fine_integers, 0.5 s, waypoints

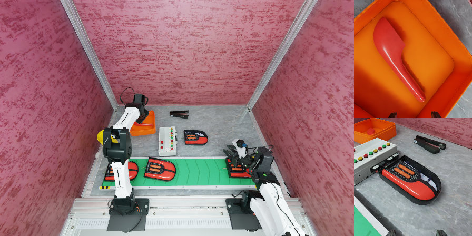R 251 -221 174, 73 60 -32, 64 -77 2, 34. L 514 298 127, 46 13 -88, 75 -58 31, 30. Camera -120 67 892, 64 -1 -77, -1 -100 1
25138,-22075,17367,-21375,-7963,-15447,3401,51357,29760,12689,26028,13774,7364,2957

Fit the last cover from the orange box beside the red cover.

25142,-22099,17346,-21314,-7954,-15469,3440,52005,28789,7832,21050,21466,6177,2814
